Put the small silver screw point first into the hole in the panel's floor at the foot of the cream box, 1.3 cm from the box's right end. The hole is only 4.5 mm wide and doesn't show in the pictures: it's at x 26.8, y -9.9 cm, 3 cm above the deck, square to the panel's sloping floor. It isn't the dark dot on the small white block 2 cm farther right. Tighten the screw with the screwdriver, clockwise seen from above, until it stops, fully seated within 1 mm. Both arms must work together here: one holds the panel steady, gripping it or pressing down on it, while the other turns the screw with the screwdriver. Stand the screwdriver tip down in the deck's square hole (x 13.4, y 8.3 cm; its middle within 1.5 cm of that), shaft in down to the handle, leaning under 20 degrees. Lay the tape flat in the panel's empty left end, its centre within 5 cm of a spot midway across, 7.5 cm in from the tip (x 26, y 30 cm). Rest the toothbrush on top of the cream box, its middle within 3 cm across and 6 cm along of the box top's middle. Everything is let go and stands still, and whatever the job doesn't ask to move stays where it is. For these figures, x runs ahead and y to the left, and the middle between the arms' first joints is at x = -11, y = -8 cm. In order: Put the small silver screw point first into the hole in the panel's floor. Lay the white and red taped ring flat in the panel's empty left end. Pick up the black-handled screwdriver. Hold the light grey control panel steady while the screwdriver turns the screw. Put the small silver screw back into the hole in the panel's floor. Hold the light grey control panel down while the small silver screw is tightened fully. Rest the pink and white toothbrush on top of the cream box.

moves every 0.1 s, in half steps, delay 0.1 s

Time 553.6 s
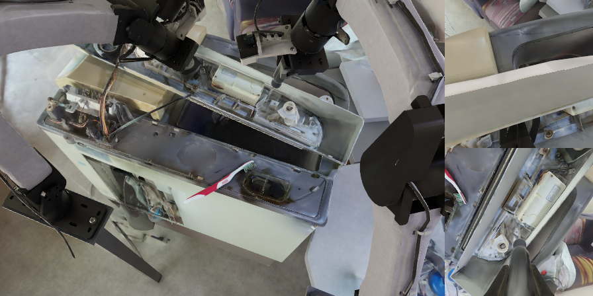C564 R528633354477596515484481597023 L480651378530585543582500443000

L488520487491500507500
R501502498 L488520487491500507500
R501502496 L488520487491500507500
L488520487491500507500
L488520487491500507500
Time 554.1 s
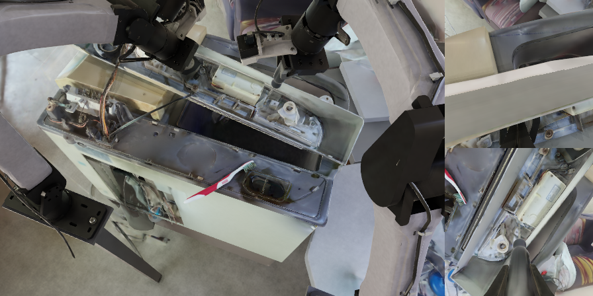C564 R528633354477596515484481597023 L480651378530585543582500443000

L488520487491500507500
L488520487491500507500
L488520487491500507500
L488520487491500507500
L488520487491500507500
L488520487491500507500
R502502499 L488520487491500507500
R500504500 L488520487491500507500
R500504500498500499490 L488520487491500507500
R500506500 L488520487491500507500
R502506499 L488520487491500507500
R500508500 L488520487491500507500
R500510500 L488520487491500507500
R500510500 L488520487491500507500
R500512500496500499490 L488520487491500507500
R502514499 L488520487491500507500
R500514500 L488520487491500507500
R500516500493500498490 L488520487491500507500
R500516500493500498490 L488520487491500507500
R502518499493500498490 L488520487492500508500
R502520499493500498490 L488520487491500507500
R500520500493500498490 L488520487491500507500
R500518500493500498490 L488520487491500507500
R500520500493500498490 L488520487491500507500
R502520499493500498490 L488520487491500507500
R502520499493500498490 L488520487491500507500
R500518500493500498490 L488520487491500507500
R500518500493500498490 L488520487491500507500
R502518499493500498490 L488520487491500507500
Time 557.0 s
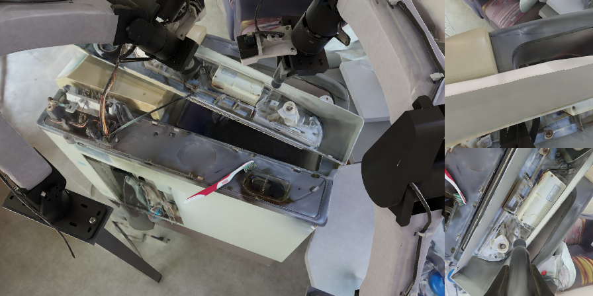C564 R528633354477596515484481597023 L480651378530585543582500443000

R502518499493500498490 L488520487491500507500
R502518499 L488520487491500507500
R501518498 L488520487491500507500
R501518498 L488520487491500507500
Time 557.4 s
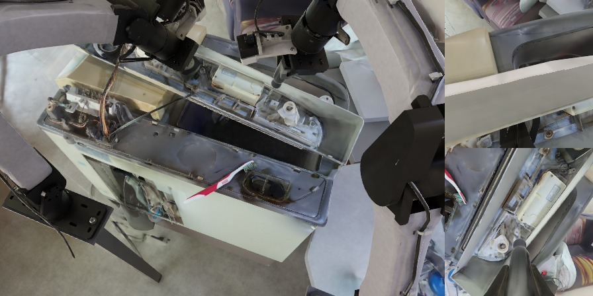C564 R528633354477596515484481597023 L480651378530585543582500443000

R501518498 L488520487491500507500
R501518498497490497490 L488520487491500507500
R501518498499480496490 L488520487491500507500
R501518498502472493490 L488520487491500507500
R501518498504466493490 L488520487491500507500
R502518499504464493490 L488520487491500507500
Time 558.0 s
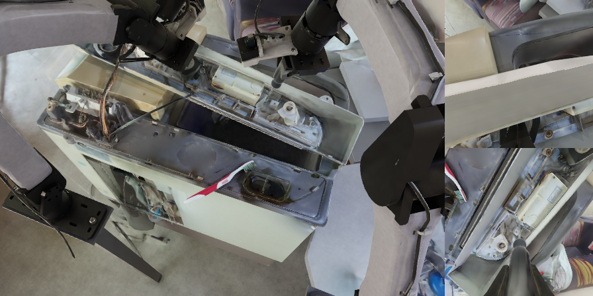C564 R528633354477596514478480596023 L480651378530585543582500443000

R502518499504464493490 L488520487491500507500
R500518500499484496490 L488520487491500507500
R501518502496504499490 L488520487491500507500
R501518502492520502490 L488520487491500507500
